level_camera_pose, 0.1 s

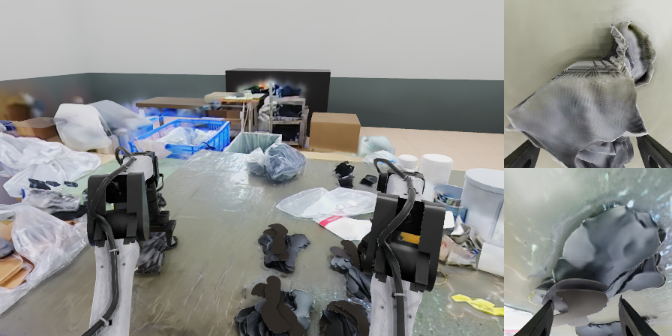R 305 509 619, -16 98 15, -71 -1 -70, 59. L -285 511 702, 0 100 0, 100 0 4, 91. Camera 560, 0 37 93, 100 0 0
R576627405484598515429499430059 L429628425500600500600500504091

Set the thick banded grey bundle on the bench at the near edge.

R576627405484598515429499430060 L429630425499600499600501505092
